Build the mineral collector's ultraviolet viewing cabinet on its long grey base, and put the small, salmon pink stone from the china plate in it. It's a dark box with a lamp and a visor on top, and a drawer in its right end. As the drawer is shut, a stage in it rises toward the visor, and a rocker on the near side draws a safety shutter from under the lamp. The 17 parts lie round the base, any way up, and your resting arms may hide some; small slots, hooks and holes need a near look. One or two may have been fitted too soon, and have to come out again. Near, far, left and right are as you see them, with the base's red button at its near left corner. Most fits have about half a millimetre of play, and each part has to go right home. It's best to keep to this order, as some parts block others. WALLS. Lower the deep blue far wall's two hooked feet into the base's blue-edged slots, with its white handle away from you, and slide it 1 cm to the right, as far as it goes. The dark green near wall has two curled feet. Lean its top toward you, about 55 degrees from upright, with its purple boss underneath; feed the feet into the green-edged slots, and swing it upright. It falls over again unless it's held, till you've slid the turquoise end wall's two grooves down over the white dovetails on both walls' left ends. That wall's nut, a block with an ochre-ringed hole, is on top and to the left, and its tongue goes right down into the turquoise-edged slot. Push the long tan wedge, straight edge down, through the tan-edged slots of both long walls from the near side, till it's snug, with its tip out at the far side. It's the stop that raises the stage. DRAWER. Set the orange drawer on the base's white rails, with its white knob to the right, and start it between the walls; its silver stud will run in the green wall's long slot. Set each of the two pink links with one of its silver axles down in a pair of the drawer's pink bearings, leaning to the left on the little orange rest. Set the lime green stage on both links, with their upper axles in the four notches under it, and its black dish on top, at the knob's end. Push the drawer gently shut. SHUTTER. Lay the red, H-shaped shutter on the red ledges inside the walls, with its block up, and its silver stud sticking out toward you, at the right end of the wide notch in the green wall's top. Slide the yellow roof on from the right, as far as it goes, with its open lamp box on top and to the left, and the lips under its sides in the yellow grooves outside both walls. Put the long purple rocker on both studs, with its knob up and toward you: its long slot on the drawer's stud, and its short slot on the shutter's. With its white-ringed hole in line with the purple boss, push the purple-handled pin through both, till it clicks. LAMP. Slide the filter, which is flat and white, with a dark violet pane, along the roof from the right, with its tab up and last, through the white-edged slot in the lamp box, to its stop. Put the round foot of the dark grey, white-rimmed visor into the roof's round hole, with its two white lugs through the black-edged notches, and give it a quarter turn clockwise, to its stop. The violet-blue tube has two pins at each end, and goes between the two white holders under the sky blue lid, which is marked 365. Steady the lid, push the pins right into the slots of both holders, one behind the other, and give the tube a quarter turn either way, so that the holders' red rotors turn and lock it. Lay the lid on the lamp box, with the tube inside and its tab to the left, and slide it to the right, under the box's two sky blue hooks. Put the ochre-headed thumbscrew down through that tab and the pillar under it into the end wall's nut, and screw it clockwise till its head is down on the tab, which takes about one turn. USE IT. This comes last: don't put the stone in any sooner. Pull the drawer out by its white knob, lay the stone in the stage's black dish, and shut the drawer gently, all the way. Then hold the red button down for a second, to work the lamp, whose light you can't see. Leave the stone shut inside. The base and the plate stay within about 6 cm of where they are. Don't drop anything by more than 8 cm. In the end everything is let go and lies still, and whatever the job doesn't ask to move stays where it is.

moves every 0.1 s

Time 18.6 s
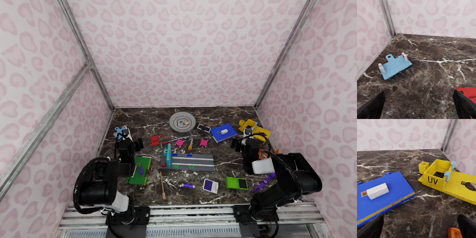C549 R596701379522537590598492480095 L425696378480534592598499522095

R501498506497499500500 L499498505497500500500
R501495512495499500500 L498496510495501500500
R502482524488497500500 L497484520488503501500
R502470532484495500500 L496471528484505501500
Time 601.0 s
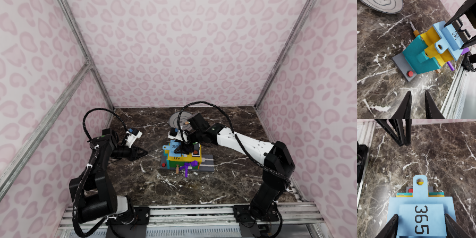C549 R492676349427568505507500600055 L456681344578557525560444442020

R513505498499502495490
R513505498499502495490
R513505498499502495490
R513505498499502495490
R513505498499502495490
R512505498499502495490
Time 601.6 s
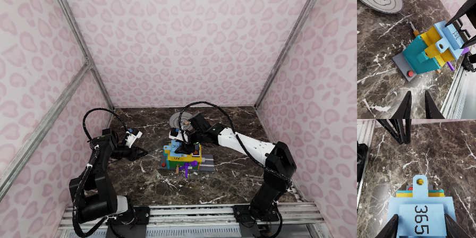C549 R493677349427569505507500600055 L456681344578557525560444442020

R509504498499501496490
R505504499499500497490
R503503499
R501502499
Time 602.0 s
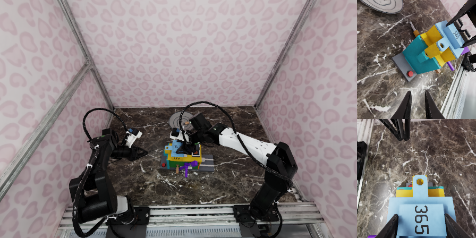C549 R494677349428570505508500600055 L456681344578557525560444442020

R501502499
R501502499
R501502500
R501502500
R501502500
R501502500
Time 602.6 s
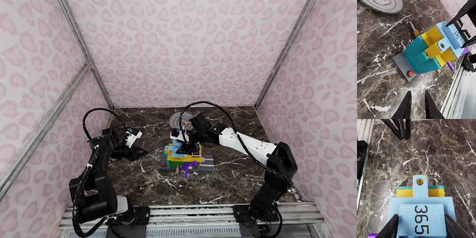C549 R495677349429570505507500600055 L456681344578557525560444442020

R500502500
R500502500
R500502500
R500502500499501500514
R500502500499501500514
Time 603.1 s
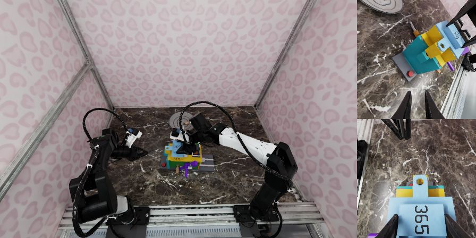C549 R495677349430571505507500600062 L456681344578557525560444442020

R500502500499501500513
R497499501
R497499502
R497499502
R497499501
R497499501
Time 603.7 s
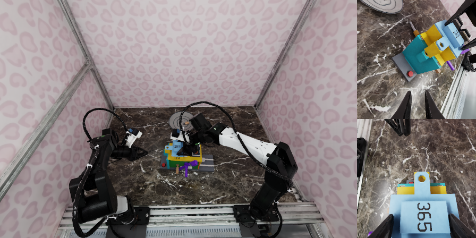C549 R496678348430571505508501600068 L456681344578557525560444442020

R498500501
R498500501
R498500500
hold
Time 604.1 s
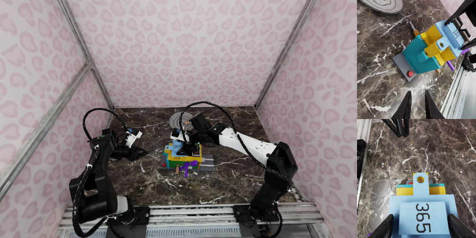C549 R495678349430571505509501600068 L456681344578557525560444442020

hold
R507499494498498498500
R515498488496496496500
R521488491497497497500
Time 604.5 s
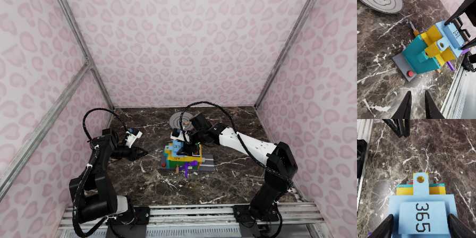C549 R496677349429571504508502600068 L456681344578557525560444442020

R525478496499499499500
R522475498501501499500
R516472499503501501500
R509476498503500501500
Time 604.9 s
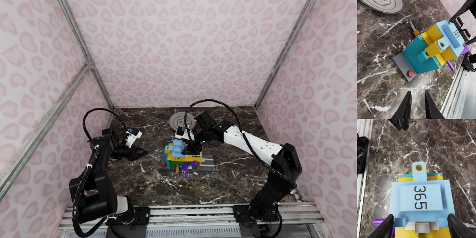C549 R502676349432573503510505599068 L456681344578557525560444442020

R504477499504499502500
R509476480495495499500
R517475460485492496500
R528459458475492502500
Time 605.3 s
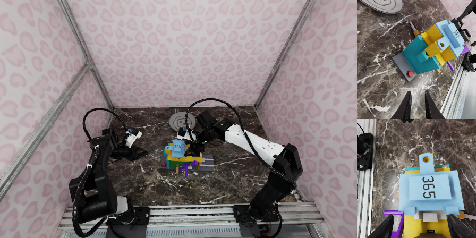C549 R506675344436576495509515599068 L456681344578557525560444442020

R535444464469493510500
R545439486466502521500
R550443499464508527500
R551480521473514526460
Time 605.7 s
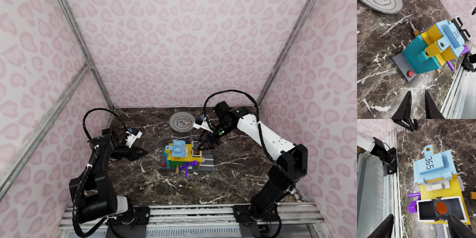C549 R523664346425563480516547587059 L456681344578557525560444442020

R547506542485517523460
R528535530493512517460
R510552514498505512470
R495550498500499509479
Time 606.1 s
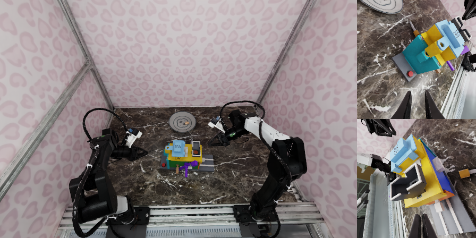C549 R536681352416552483526565571001 L456681344578557525560444442020

R491541498502499507500
R486525499504499507500
R482515496503499507500
R479503494504497507500
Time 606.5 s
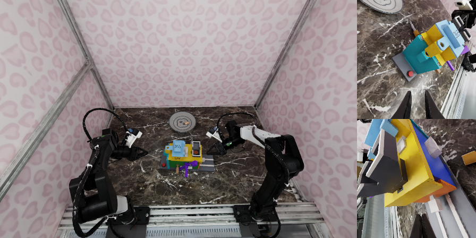C549 R535694348416551480526569568000 L456681344578557525560444442020

R480497493503496506500
R485490498504497506500
R489487501504498506500
R490486504504499506500
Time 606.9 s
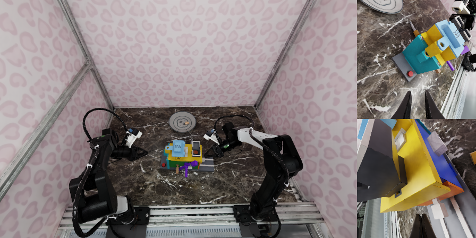C549 R532696347416551479525569568000 L456681344578557525560444442020

R489486505504499506500
R487485504504499506500
R485485504504499506500
R484485502505498507500
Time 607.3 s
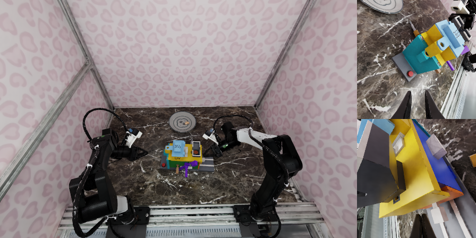C549 R530696347416551480525569568000 L456681344578557525560444442020

R484484501505497507500
R485483500505497507500
R486482501505497508500
R489482501505497507500
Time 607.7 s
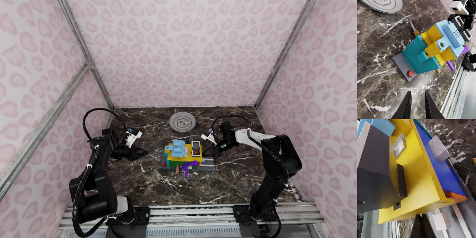C549 R528697347416550479525569568000 L456681344578557525560444442020

R490482501505497507500
R490482501505497507500
R490482501505497507500
R490482501506497507500
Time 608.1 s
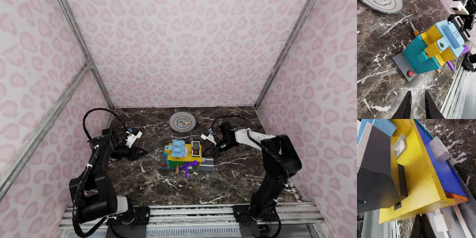C549 R528696347416550479524569568000 L456681344578557525560444442020

R492483501505497507500
R494485502505498505500
R496487502504499504500
R498489503504499503500
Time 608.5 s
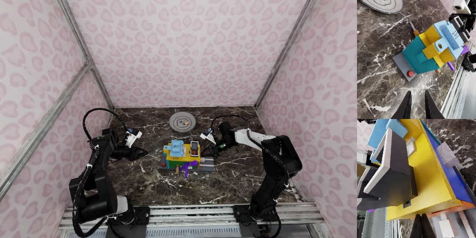C549 R526694346414547478520569569000 L456681344578557525560444442020

R499493503503499502500
R499496503
R500497502
R500498502
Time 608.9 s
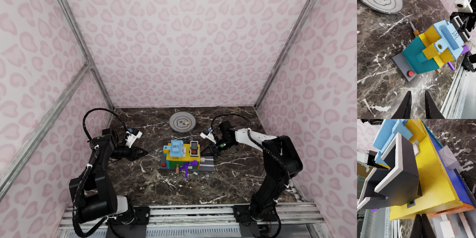C549 R526692347414546478519568571000 L456681344578557525560444442020

hold
hold
hold
hold
R510502491498498498500
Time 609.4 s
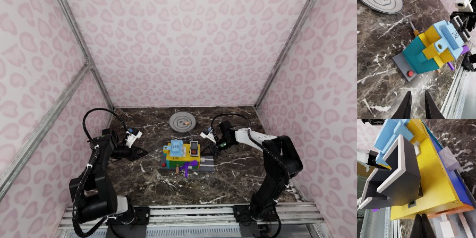C549 R526692347414546478518568571000 L456681344578557525560444442020

R521503482495496495500
R532512503492505485500
R541523525488515474500
R540536549487522464515
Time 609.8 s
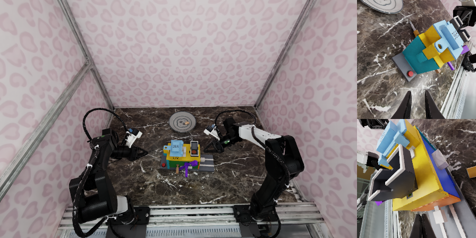C549 R532689353416551484526566571001 L456681344578557525560444442020

R536548560484525458515
R535557565477535456512
R537559566473545456500
R525552558468555461500
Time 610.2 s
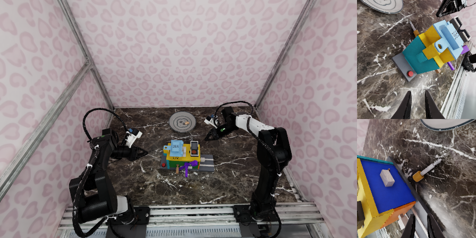C549 R538698376433574498565560547014 L456681344578557525560444442020

R511545552467561466500
R489538529468558474500
R474533511470553479500
R473530495475542483500
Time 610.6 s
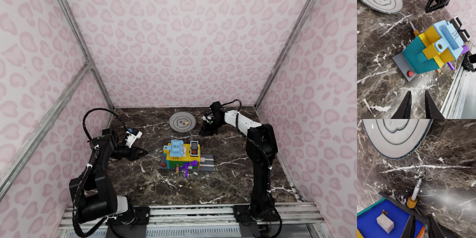C549 R529702386447585504585553497014 L456681344578557525560444442020

R475527491480533486500
R489526492486523487500
R498525495491516488500
R508525499494511488500
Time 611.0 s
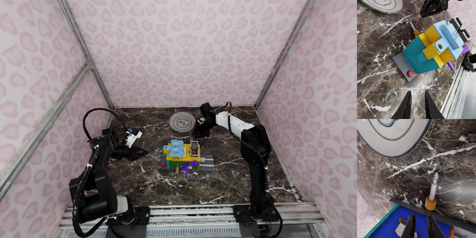C549 R519702383450587502584549477014 L456681344578557525560444442020

R513525501496509488500
R515525502497507489500
R515525501497506489500
R515525501497505489500
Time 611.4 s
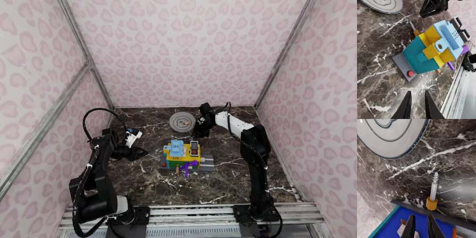C549 R519703383451587503584548474014 L456681344578557525560444442020

R514525501497505489500
R513523501498504490500
R511516500499503492500
R509509499499501494500
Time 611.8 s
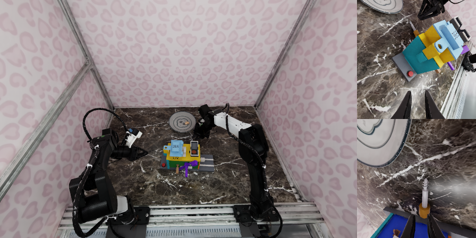C549 R521707384456590503586542471014 L456681344578557525560444442020

R506505498499501497500
R504504497
R502503497
R501502498
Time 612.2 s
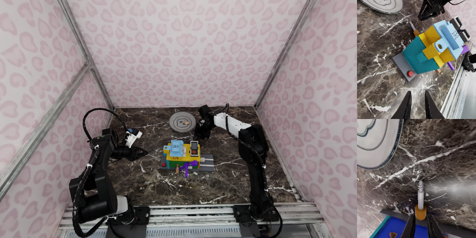C549 R523709383459591503587540470014 L456681344578557525560444442020

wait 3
R494504506503500502500
R488508511505501503500
R489508511505501503500
R489512507503501502500
